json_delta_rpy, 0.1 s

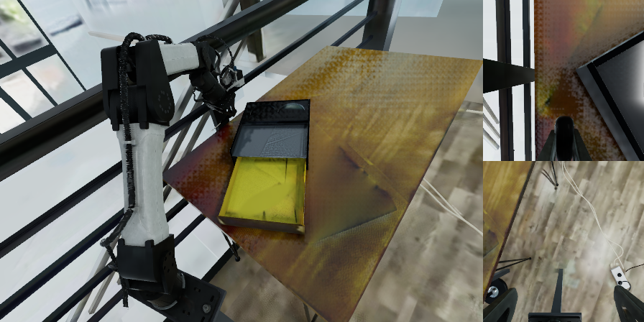R 268 -348 309, 47 2 -88, 2 -100 -1, 94. L 526 411 61, 36 -14 -92, -33 -94 1, 15. Camera -18 45 473, 58 41 -70, 39 -90 -20

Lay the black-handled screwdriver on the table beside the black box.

{"left": {"position": {"x": 0.0, "y": -0.3, "z": -5.0}, "grip": 0.09}}
